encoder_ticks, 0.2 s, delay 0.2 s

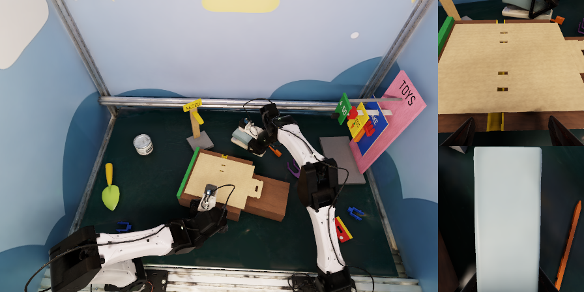R joints 18 140 125 -54 -17 -35, 514 -87 60, 23 38 -90, 83 -56 -2, 44. L joints -62 75 36 -7 -37 -33, 234 64 109, 78 -22 -59, -26 -96 0, 81. Camera -100 17 963, 56 4 -83, 4 -100 -1
2254,3643,3473,1430,1860,1650,44,1338,2900,2453,1968,1631,1668,81

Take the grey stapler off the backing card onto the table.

2243,3675,3440,1534,1832,1631,31,1343,2912,2432,1995,1630,1671,80
